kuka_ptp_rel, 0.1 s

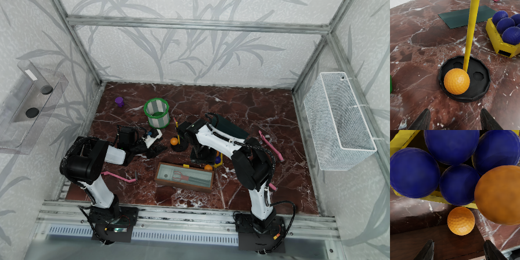R joints 47 115 88 -75 3 57, 231 -73 66, -11 -20 -97, -16 -96 21, 50. L joints -7 101 28 35 45 29, 330 138 45, 45 -78 -43, -86 -50 0, 54. Camera -139 -43 972, 51 3 -86, 6 -100 0

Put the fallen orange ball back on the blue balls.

R: PTP_REL {A1 0.06, A2 0.35, A3 -0.82, A4 0.84, A5 0.18, A6 0.23}
R: GRIP(50.8)
L: GRIP(53.5)
